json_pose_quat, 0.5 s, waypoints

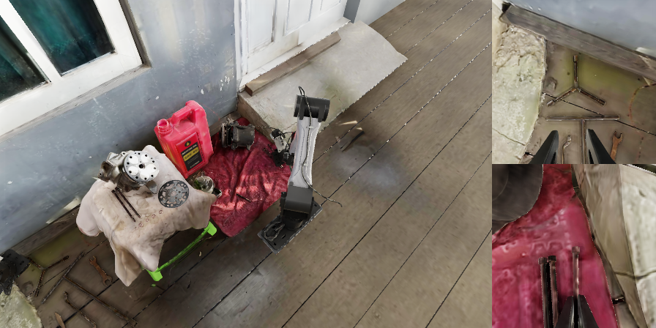R 298 -553 13, 69 -14 -71, -21 -98 -1, 6. L 449 408 181, 45 17 -88, 34 -94 -1, 29. Camera -120 -17 1014, 39 -34 -85, -66 -75 -1
{"right": {"position": [0.298, -0.553, 0.013], "rotation": [0.036, 0.918, -0.100, 0.382], "gripper": 0.006}, "left": {"position": [0.449, 0.408, 0.181], "rotation": [0.047, -0.954, -0.169, -0.244], "gripper": 0.029}}

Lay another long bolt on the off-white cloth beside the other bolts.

{"right": {"position": [0.285, -0.546, 0.057], "rotation": [0.032, 0.922, -0.104, 0.371], "gripper": 0.000}, "left": {"rotation": [0.047, -0.954, -0.170, -0.244], "gripper": 0.030}}
